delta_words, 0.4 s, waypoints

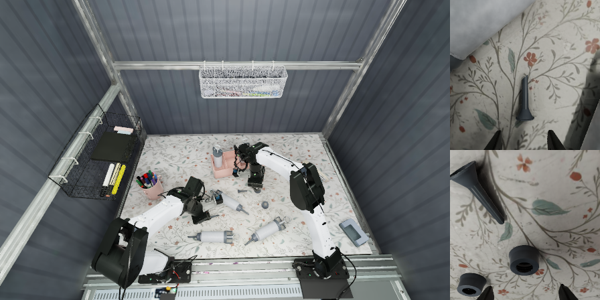R 158 847 490, 16 99 -4, 26 -1 97, 57. L -81 847 339, 40 91 13, 33 -1 -95, 38. Camera 900, 0 77 64, 100 0 0

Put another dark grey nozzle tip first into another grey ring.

R right 4 up 3 near 6 tipnear 2 tipright 1 close 1 L right 0 close 1
